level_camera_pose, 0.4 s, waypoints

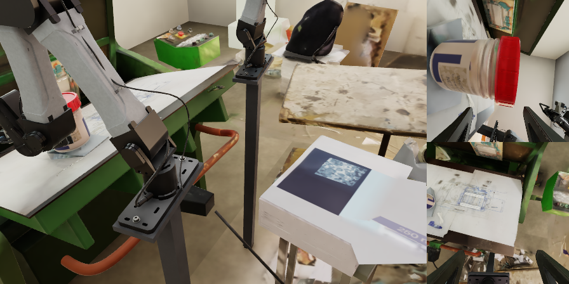R -126 144 1191, -44 88 18, 35 -1 94, 92. L -406 427 732, -13 26 96, -17 -96 24, 67. Camera 559, -2 58 82, 100 4 0
R468536548456588518535499594092 L398607433487526596483404524067

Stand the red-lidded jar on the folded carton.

L400601423487526596484404524092
